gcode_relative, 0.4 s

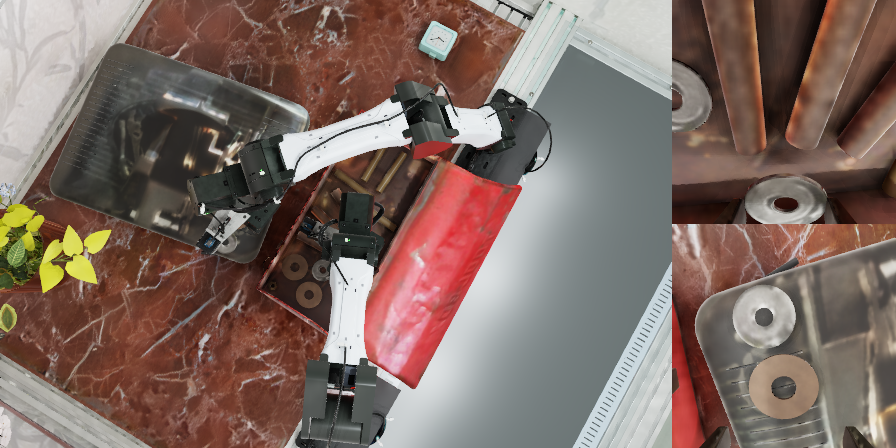R 333 79 143, 19 25 -95, 98 -11 16, 62. L 107 35 48, -6 -9 -99, 0 -100 8, 43. Camera 102 123 1292, 6 -10 -99, -86 -51 0

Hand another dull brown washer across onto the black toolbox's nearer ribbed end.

T1 G91 G1 X-1.0 Y-46.7 Z15.6 A12.6 B0.8 C2.1 S60.9
T2 G91 G1 X18.0 Y4.2 Z35.0 A-15.7 B0.2 C0.0 S31.1
